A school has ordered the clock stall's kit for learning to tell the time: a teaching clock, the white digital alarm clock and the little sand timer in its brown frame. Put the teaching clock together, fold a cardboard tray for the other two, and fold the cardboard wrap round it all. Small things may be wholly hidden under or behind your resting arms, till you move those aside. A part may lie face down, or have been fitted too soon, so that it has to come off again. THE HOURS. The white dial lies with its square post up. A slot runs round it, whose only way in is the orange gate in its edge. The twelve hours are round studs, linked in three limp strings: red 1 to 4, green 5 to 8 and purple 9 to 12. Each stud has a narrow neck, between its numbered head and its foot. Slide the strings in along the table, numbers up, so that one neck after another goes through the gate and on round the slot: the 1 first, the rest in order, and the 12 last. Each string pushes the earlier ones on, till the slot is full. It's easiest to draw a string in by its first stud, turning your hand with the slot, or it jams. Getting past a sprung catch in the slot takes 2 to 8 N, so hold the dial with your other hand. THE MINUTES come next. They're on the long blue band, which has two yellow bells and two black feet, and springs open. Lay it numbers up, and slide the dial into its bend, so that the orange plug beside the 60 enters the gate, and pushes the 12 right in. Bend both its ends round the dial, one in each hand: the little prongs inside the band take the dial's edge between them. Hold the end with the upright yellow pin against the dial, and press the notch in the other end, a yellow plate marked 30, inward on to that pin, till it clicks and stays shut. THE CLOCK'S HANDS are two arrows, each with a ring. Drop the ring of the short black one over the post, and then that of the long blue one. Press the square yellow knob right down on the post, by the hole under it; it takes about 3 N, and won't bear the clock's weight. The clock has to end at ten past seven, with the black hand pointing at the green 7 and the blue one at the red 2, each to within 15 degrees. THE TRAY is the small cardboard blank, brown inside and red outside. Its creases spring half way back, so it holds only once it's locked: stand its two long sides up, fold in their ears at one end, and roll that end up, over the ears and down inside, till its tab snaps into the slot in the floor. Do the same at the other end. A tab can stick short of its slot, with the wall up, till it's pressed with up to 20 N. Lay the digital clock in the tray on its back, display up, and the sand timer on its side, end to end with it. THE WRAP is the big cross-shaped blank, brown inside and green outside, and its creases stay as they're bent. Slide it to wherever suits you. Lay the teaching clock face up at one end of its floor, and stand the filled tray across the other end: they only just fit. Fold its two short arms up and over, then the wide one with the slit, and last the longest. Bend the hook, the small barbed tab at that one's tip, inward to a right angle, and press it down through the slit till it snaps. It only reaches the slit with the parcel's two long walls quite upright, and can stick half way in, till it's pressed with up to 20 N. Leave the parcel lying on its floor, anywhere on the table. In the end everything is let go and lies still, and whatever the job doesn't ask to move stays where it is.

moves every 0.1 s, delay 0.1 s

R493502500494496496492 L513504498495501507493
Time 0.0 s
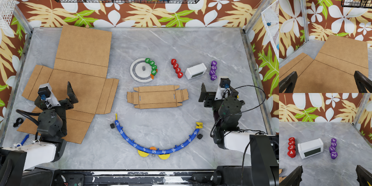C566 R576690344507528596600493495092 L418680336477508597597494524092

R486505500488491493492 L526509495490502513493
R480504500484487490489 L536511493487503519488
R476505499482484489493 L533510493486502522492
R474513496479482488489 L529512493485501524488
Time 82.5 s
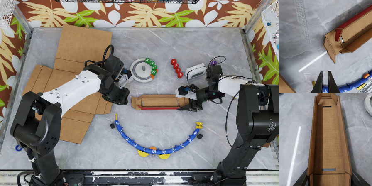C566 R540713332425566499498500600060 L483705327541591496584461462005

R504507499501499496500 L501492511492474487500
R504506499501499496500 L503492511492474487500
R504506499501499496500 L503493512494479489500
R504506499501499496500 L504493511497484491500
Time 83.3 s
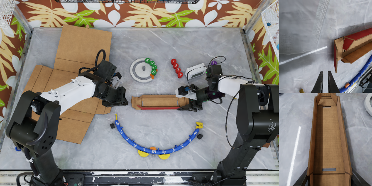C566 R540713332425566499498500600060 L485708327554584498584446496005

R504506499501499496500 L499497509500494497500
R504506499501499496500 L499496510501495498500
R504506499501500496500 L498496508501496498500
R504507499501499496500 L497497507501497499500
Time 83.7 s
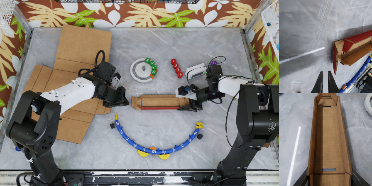C566 R540713332425566499498500600060 L485708328556583499583444499005

R504507499501499496500 L497497506
R504506499501499496500 L497497507
R504506499501499496500 L497497506
R504506499501499496500 L498497505
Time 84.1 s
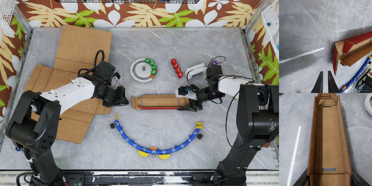C566 R540713332425566499498500600060 L485708329556583499583444501005

R504507499501499496500 L500497504
R504507499501499496500 L501497502
R504506499501500496500 L501497502
R504506499501499496500 L501497502
R504507499501499496500 L501497502
R504507499501499496500 L501497502
R504506499501499496500 L501497502
R504506499501499496500 L501498502
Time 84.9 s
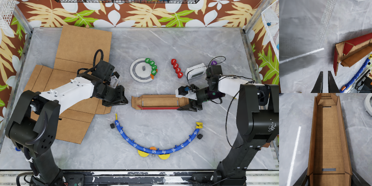C566 R540713332425566499498500600060 L485708329557582500582443501005

R504507499501499496500
R504506499501499496500
R504506499501500496500
R504506499501499496500
R504507499501499496500 L500501488500500500495
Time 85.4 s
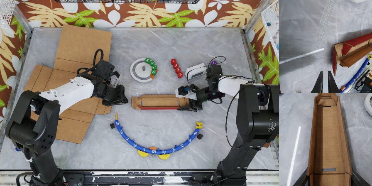C566 R540713332425566499498500600060 L485708330557582500582443501005

R504507499501499496500 L501503476500500500495
R504506499501499496500 L503504466
R504506499501499496500 L505505463
R504506499501499496500 L515504476
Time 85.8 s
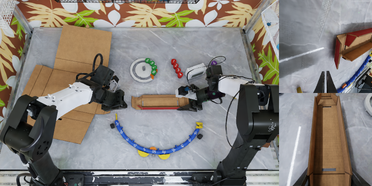C566 R540713332425566499498500600060 L485708321557582499582443501000

R504507499501499496500 L520505488
R504507499501499496500 L526505497
R504507499501499496500 L528507500
R504506499501499496500 L523508503
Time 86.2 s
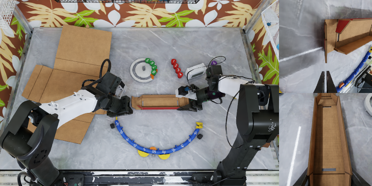C566 R540713332425566499498500600060 L493708318558582500582442500000

R504506499501499496500 L516510505
R504506499501499496500 L507510507499498502500
R504506499501499496500 L503509509499498502500
R504507499501499496500 L502509512
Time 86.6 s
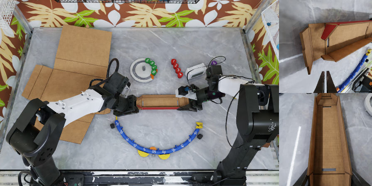C566 R540713332425566499498500600060 L498708321558581502581442500000

R504507499501499496500 L500509513
R504506499501499496500 L501510512498500503500
R504506499501499496500 L500511512498500503500
R504507499501499496500 L501512509498500503500
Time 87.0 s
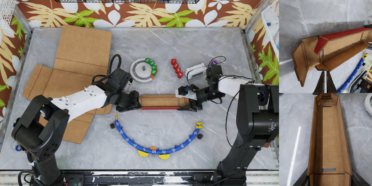C566 R540713332425566499498500600060 L500707325559581503581441500000

R504506499501500496500 L502513506497500503500
R504506499501500496500 L503513502497500504500
R504507499501499496500 L503512500497500504500
R504507499501499496500 L501512497497500504500
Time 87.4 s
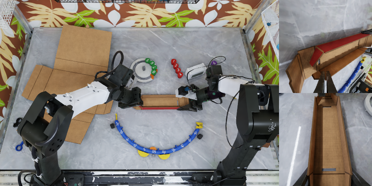C566 R540713332425566499498500600060 L502707329559581503581441500000

R504506499501499496500 L498512496497500504500
R504506499501499496500 L493513493497500504500
R504507499501499496500 L488513491497500503500
R504506499501499496500 L485513485497500503500
